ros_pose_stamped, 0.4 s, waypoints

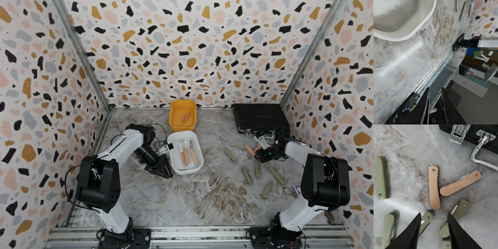R 362 -334 45, 37 17 -91, 38 -92 -1, 48. L 202 133 158, -39 -64 -66, -23 -62 75, 22. Camera -126 67 871, 65 -1 -76, -1 -100 1
right_pose: {position: {x: 0.3619, y: -0.3338, z: 0.0453}, orientation: {x: -0.960, y: -0.190, z: -0.202, w: 0.046}}
right_gripper: {position: 0.0482}
left_pose: {position: {x: 0.2020, y: 0.1330, z: 0.1584}, orientation: {x: 0.890, y: -0.190, z: -0.138, w: 0.391}}
left_gripper: {position: 0.0221}

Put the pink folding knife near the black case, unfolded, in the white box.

right_pose: {position: {x: 0.3721, y: -0.3313, z: 0.0230}, orientation: {x: -0.959, y: -0.194, z: -0.200, w: 0.048}}
right_gripper: {position: 0.0365}
left_pose: {position: {x: 0.2020, y: 0.1330, z: 0.1584}, orientation: {x: 0.890, y: -0.191, z: -0.138, w: 0.390}}
left_gripper: {position: 0.0220}
